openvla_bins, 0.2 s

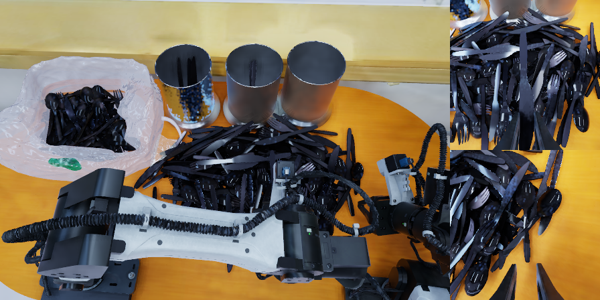R 301 115 681, -26 -8 96, 97 -3 25, 23. L 100 110 622, 6 -24 97, 100 2 -6, 17. Camera 729, -3 -47 -88

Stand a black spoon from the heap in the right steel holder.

128 128 128 128 128 128 64 128 127 127 128 128 128 32
